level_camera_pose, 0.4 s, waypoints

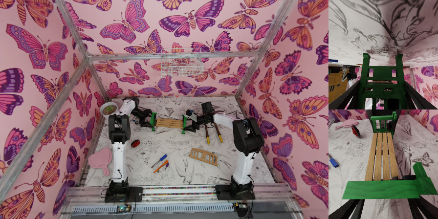R 136 801 530, -82 56 10, 14 3 99, 80. L -98 818 563, 73 67 -11, 15 1 99, 80. Camera 887, -1 77 64, 100 2 0
R534700382418556510514503599080 L476705391573567489515501599080

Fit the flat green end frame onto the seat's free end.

R534700382418556510514503599039 L477705391573567489515501599039
